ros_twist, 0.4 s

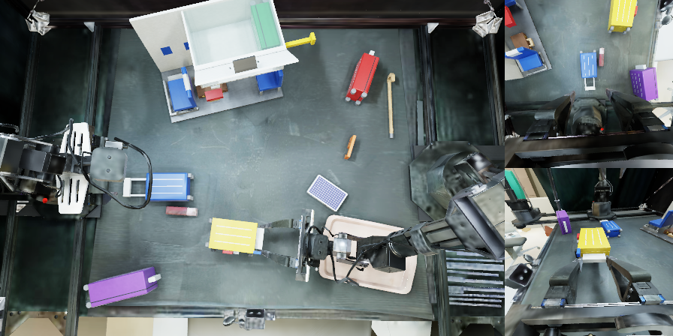R -137 -15 69, 10 98 -19, 99 -11 -1, 46. L -17 278 205, 1 -30 -95, -100 -1 0, 62. Camera -112 0 867, 17 1 -99, 1 -100 -1

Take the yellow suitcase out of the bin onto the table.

right_twist: {linear: {x: 0.005, y: 0.000, z: -0.042}, angular: {x: -0.04, y: 0.02, z: -0.01}}
right_gripper: {position: 0.034}
left_twist: {linear: {x: 0.000, y: 0.000, z: 0.000}, angular: {x: 0.00, y: 0.00, z: 0.00}}
left_gripper: {position: 0.062}
